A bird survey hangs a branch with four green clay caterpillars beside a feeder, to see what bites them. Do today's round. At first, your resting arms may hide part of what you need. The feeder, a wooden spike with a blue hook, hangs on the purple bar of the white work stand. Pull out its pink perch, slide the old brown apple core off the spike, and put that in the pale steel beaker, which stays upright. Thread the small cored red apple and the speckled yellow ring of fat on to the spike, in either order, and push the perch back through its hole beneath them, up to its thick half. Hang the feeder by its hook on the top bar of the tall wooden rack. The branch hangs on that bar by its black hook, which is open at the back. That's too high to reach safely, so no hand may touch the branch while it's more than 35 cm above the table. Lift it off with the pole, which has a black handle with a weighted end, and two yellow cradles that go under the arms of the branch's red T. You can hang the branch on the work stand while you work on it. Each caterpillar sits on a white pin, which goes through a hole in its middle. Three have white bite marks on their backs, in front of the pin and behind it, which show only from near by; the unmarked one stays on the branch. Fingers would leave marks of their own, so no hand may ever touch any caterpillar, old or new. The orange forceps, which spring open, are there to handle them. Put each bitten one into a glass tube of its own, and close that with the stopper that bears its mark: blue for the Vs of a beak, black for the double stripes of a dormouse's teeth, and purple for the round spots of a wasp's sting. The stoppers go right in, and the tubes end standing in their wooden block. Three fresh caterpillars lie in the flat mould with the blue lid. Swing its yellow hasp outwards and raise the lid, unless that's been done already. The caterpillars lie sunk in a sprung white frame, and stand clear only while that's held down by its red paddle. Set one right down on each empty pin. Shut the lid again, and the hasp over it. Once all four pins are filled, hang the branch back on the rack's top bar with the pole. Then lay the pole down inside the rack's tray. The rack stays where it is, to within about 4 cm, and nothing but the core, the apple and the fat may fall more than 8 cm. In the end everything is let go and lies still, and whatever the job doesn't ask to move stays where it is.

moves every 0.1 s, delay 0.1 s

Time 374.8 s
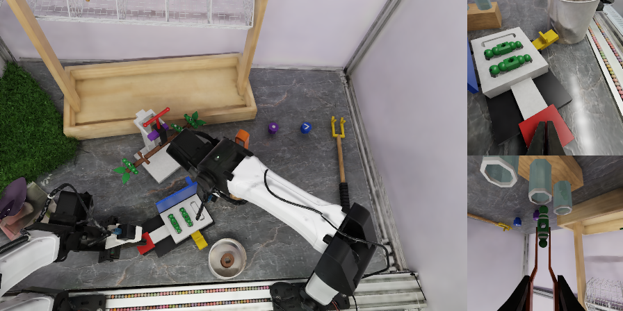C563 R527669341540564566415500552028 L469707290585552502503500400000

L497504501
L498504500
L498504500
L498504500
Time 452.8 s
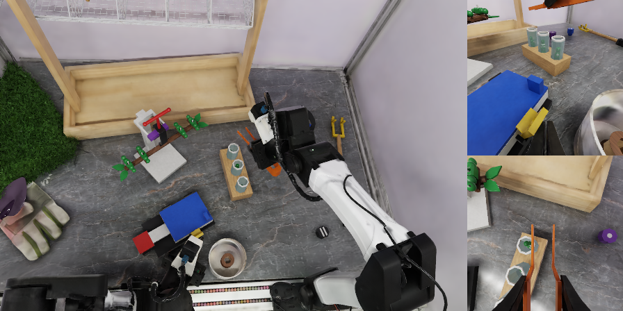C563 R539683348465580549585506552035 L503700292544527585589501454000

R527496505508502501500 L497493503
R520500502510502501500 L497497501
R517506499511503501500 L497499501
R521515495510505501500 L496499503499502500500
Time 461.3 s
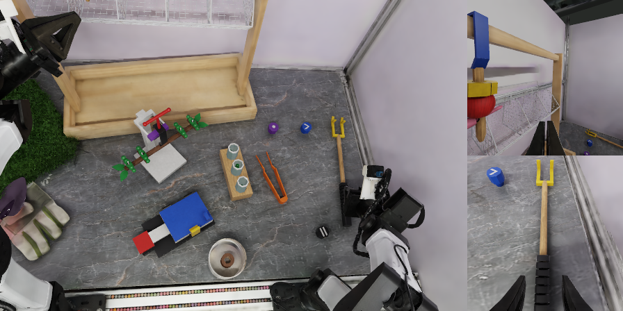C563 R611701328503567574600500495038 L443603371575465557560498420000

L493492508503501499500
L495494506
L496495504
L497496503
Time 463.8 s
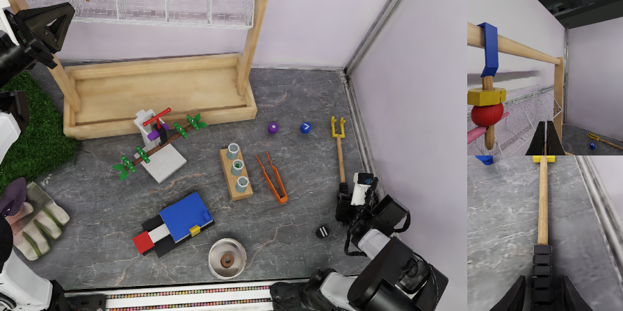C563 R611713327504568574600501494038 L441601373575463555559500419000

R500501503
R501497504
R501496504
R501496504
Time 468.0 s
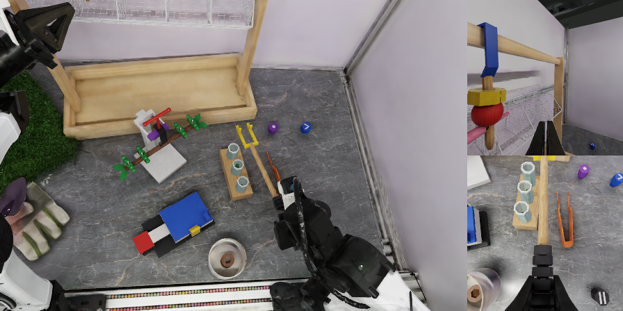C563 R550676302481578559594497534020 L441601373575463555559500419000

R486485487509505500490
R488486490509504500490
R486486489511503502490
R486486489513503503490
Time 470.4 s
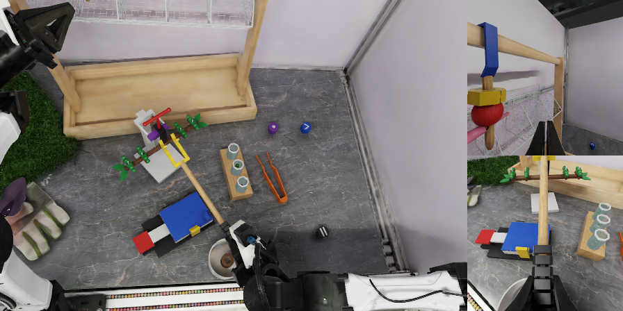C563 R520679289447550569580500561020 L441601373575463555559500419000

R499493506503502503490
R500493506503502503490
R501493506503502503490
R501494505502502502490
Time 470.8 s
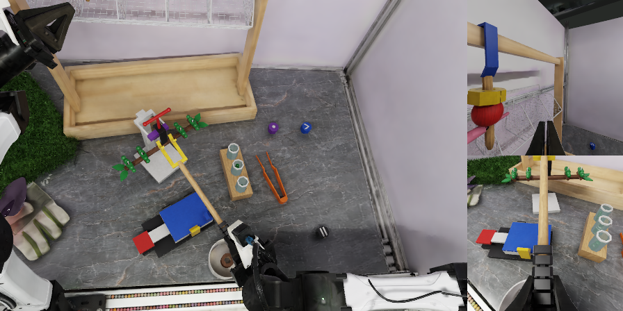C563 R520678289447549569579500561020 L441601373575463555559500419000

R501495504502502502490
R501496502
R501497502
R501498502
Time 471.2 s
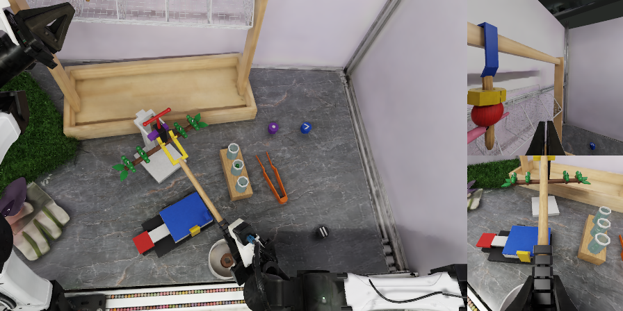C563 R520677290447547570580501560020 L441601373575463555559500419000

hold
hold
hold
hold
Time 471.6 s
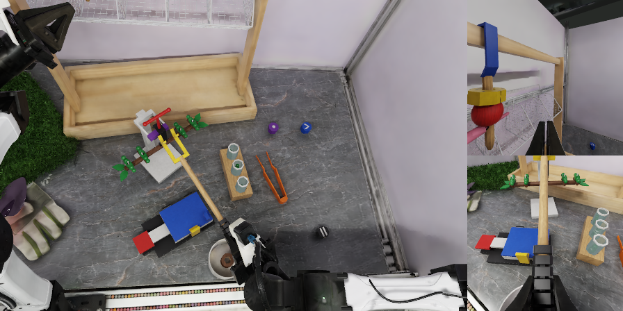C563 R520677290447547571580501560020 L441601373575463555559500419000

R495499504
R490498507500499501490
R486497511
R482496511499497502490
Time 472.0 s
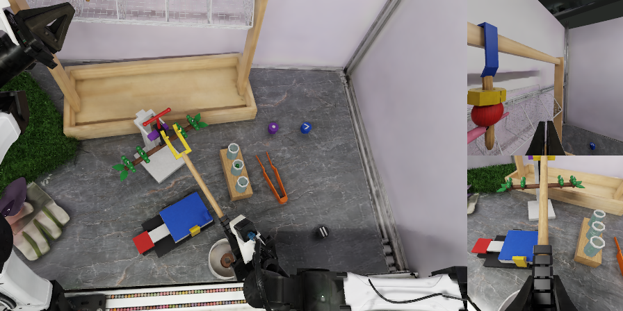C563 R520676292449546573582500558020 L441601373575463555559500419000

R481497509498496501490
R481496508498495502490
R482492506499495503490
R483490505499495504490
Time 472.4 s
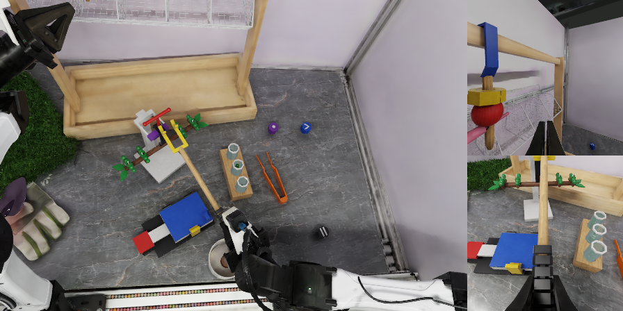C563 R517679297451548573582498557020 L441601373575463555559500419000

R484491505499496504490
R485492505499496503490
R487493503499496502490
R488493500498496502490
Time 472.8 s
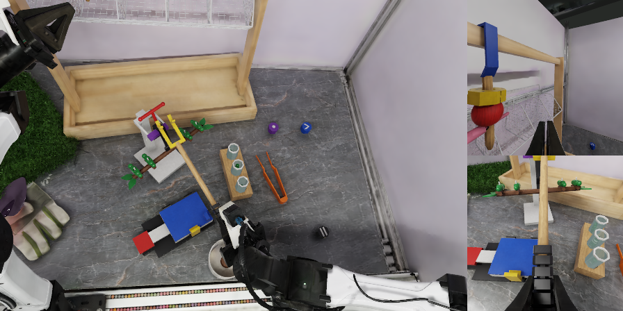C563 R515678300451547573582498557020 L441601373575463555559500419000

R490494498498496502490
R490494497498496502490
R492492497498496501490
R492490496498496501490
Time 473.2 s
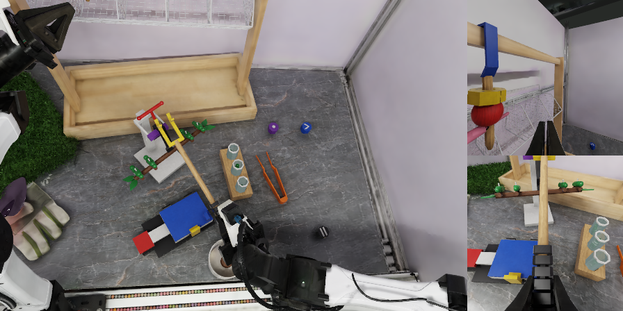C563 R515678300450547573582498557020 L441601373575463555559500419000

R494488497498497500490
R497490497
R498490497498498499490
R499488497
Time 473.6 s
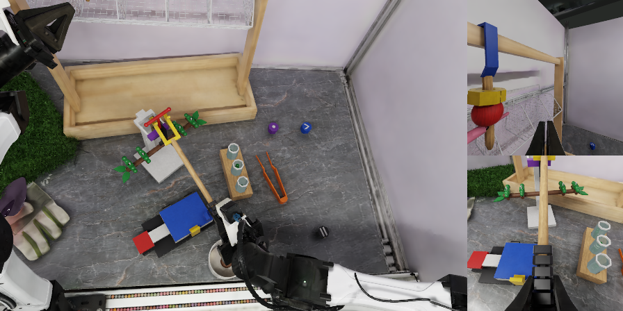C563 R513674300449547572581499558020 L441601373575463555559500419000

R499485497
R500483497498498499490
R499479497
R499478497
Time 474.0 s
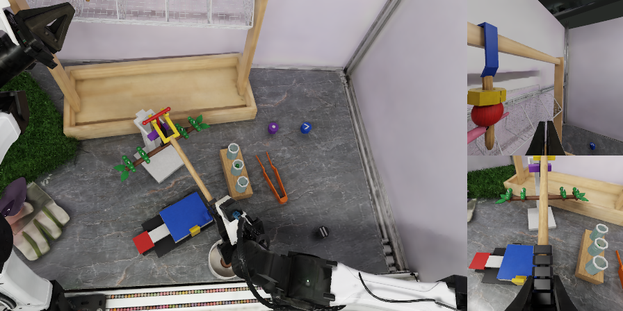C563 R513671300449548572581499558020 L441601373575463555559500419000

R499478498499499501490
R497475499500499503490
R497480499501499504490
R497485499500499503490
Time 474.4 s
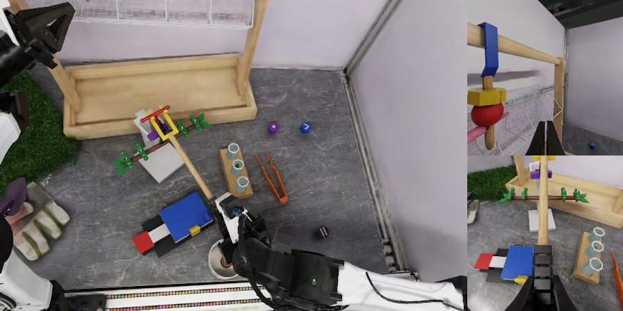C563 R513666299449549571581499559020 L441601373575463555559500419000

R498490499
R497489499500499503490
R497489500501499504490
R497488500501500504490
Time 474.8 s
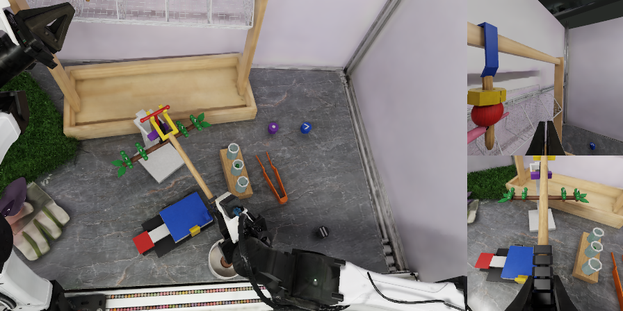C563 R513666299449550571581498559020 L441601373575463555559500419000

R497489500501500504490
R497490500501500504490
R498494500
R499497500
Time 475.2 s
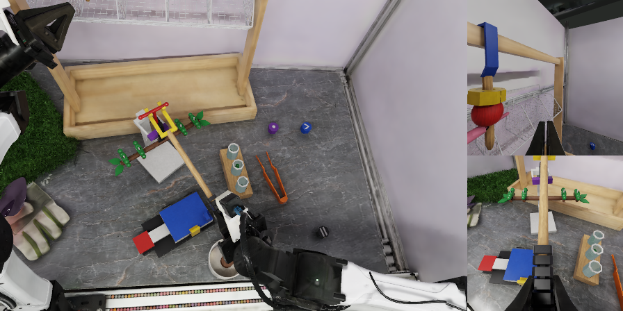C563 R513663299448548571581499559020 L441601373575463555559500419000

R499498500
R499498500
hold
hold
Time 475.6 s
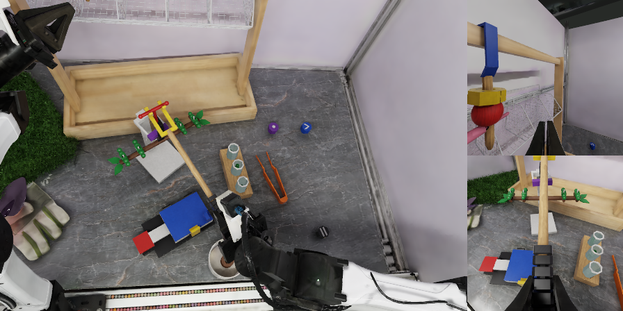C563 R513663299448547571581500559020 L441601373575463555559500419000

hold
hold
hold
hold
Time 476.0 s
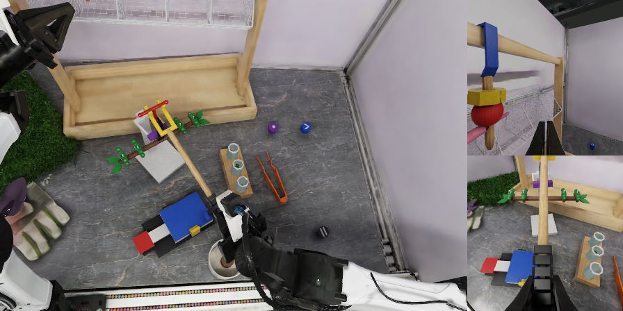C563 R512662299447547571581501559020 L441601373575463555559500419000

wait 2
R504503496499501499490
R508504492499502499490
R511505489499503498490
R514507487499503497490
R516510488499503496490
R517510489499504495490
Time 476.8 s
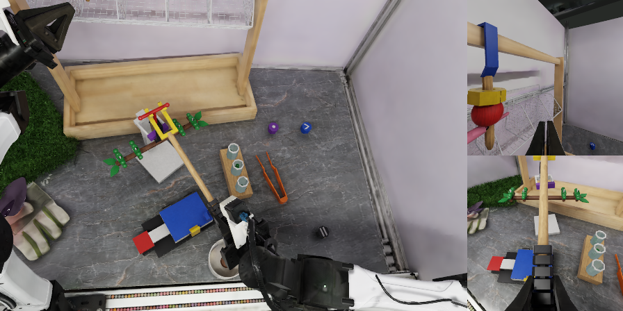C563 R513661296446545570580504560020 L441601373575463555559500419000

R519511488499504495490
R520512486499504494490
R523511484499504493490
R525509484500504493490
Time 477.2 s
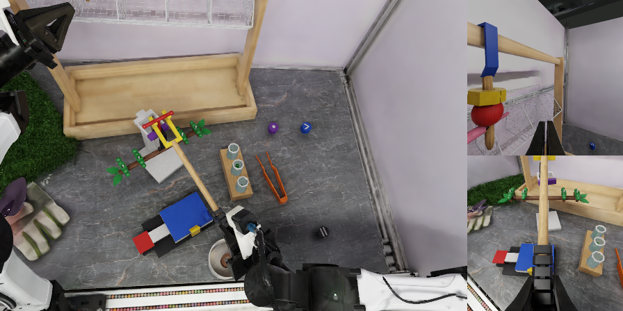C563 R516661290445546569580505560020 L441601373575463555559500419000

R524500489501504492490
R522488494502504492490
R518476501503505493490
R515472504503505494490
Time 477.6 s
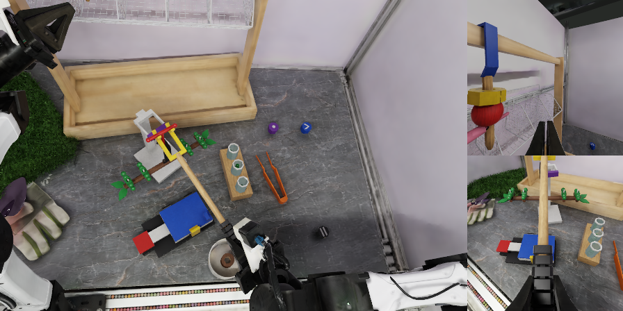C563 R520658285444548568579505561020 L441601373575463555559500419000

R513475505503505492490
R512477504503504491490
R511477503503503491490
R511477503503503491490
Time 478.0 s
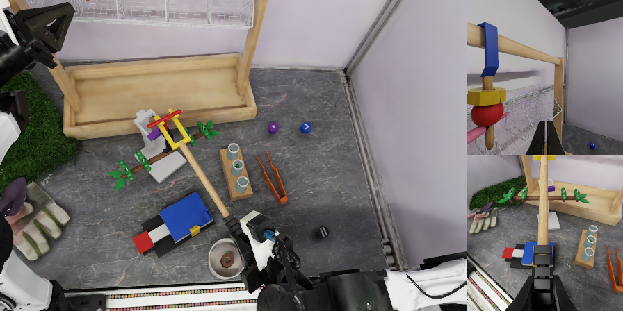C563 R520647285445548569580506560020 L441601373575463555559500419000

R510475503503503492490
R508475503503503493490
R507474506504503494490
R506475509505504494490
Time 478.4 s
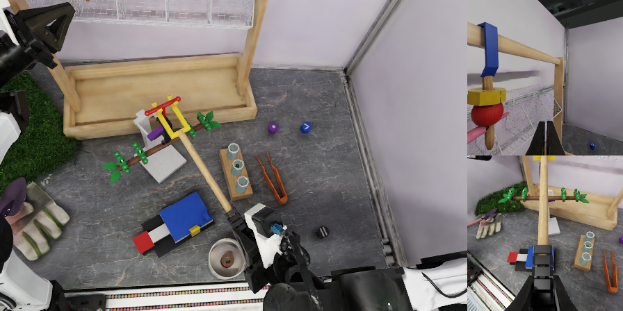C563 R520637285445547569580508559020 L441601373575463555559500419000

R504474519506507493490
R501472529508509493490
R498472540510511493490
R493471543510511494490
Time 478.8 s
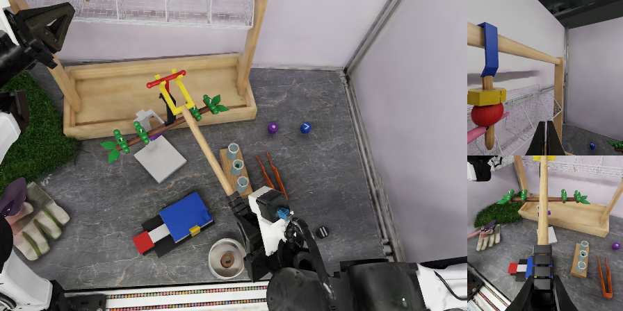C563 R520626291449544574584507554020 L441601373575463555559500419000

R486468543510509496490
R481466542510508498490
R480466542509507499490
R481465543509508500490
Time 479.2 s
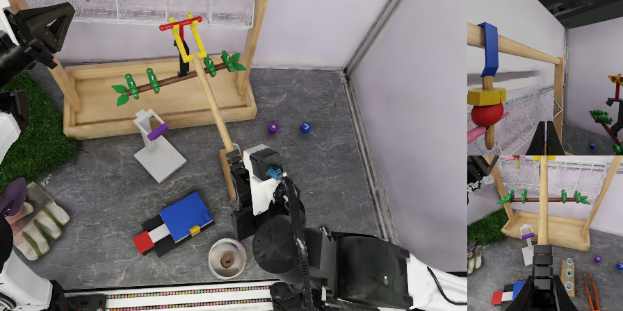C563 R516615307462535585591501541020 L441601373575463555559500419000

R481464544509508501490
R482464544510509501490
R483466542509508501490
R484467540508508501490
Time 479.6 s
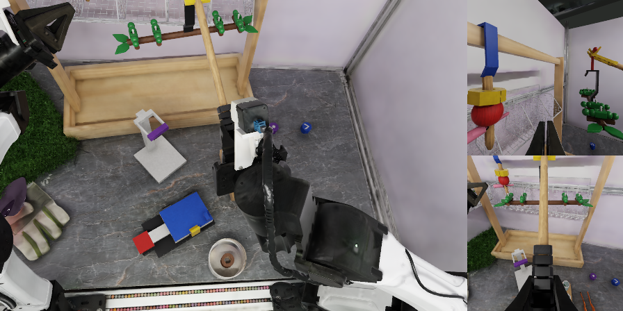C563 R511605319469527591595501531020 L441601373575463555559500419000

R485469539508508501490
R486471539507508501490
R488480535506506500490
R489488530504504499490
